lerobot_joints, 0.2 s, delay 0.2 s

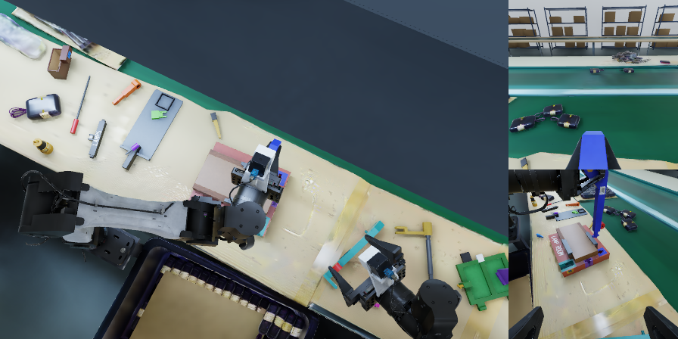R joints 27 49 33 -14 -35 -18, 208 -168 205, 37 84 -40, 91 -40 0, 95. L joints -66 98 63 22 -68 -13, 319 61 257, 100 5 -9, 5 -100 0, 16. Camera 64 -26 1053, 24 12 -96, 45 -89 0
{"right_j1.pos": 27.3, "right_j2.pos": 49.0, "right_j3.pos": 33.1, "right_j4.pos": -13.8, "right_j5.pos": -34.9, "right_j6.pos": -18.3, "right_grip.pos": 100, "left_j1.pos": -65.9, "left_j2.pos": 97.8, "left_j3.pos": 62.9, "left_j4.pos": 21.6, "left_j5.pos": -68.0, "left_j6.pos": -13.2, "left_grip.pos": 17}

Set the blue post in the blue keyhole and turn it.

{"right_j1.pos": 27.3, "right_j2.pos": 49.0, "right_j3.pos": 33.1, "right_j4.pos": -13.9, "right_j5.pos": -34.9, "right_j6.pos": -18.3, "right_grip.pos": 100, "left_j1.pos": -66.2, "left_j2.pos": 100.7, "left_j3.pos": 61.7, "left_j4.pos": 29.2, "left_j5.pos": -68.7, "left_j6.pos": -9.1, "left_grip.pos": 0}
